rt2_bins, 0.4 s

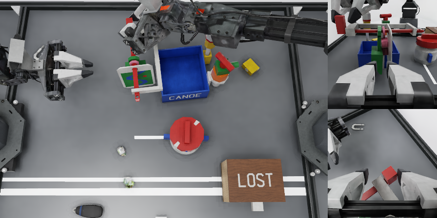R 247 80 180, 31 71 -63, 87 -48 -10, 46. L 157 183 125, 6 -100 2, -100 -6 1, 15. Camera -158 -16 821, 29 1 -96, 0 -100 -1

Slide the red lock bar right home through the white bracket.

0 127 128 128 128 128 128 73 128 137 128 128 128 128 197
